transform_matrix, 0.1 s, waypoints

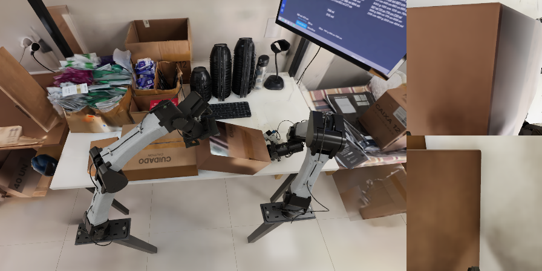R 256 -316 27, 6 89 -46, 0 -46 -89, 0. L 252 -75 236, 13 -49 -86, 5 -87 50, 92. Camera -179 -32 907, 55 -3 -83, -10 -99 -3
right matrix: 0.998 -0.002 0.055 0.256 -0.050 -0.461 0.886 -0.316 0.023 -0.887 -0.460 0.027; gripper: 0.000
left matrix: 0.990 0.053 0.129 0.252 0.110 -0.865 -0.489 -0.075 0.085 0.499 -0.862 0.236; gripper: 0.092

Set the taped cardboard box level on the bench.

right matrix: 0.998 -0.012 0.066 0.254 -0.064 -0.446 0.893 -0.315 0.019 -0.895 -0.446 0.028
left matrix: 0.990 0.065 0.126 0.254 0.117 -0.876 -0.469 -0.074 0.079 0.479 -0.874 0.224
